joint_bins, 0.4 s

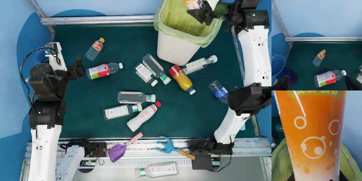R joints 1 119 130 -42 -47 -41, 540 -181 362, 58 73 -37, 82 -51 27, 48. L joints 1 55 58 -23 1 0, 339 311 332, 93 2 -36, 2 -100 0, 89. Camera 24 55 878, 31 0 -95, -2 -100 -1

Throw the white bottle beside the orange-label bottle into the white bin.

126 130 126 134 125 130 119 128 128 128 128 128 128 254
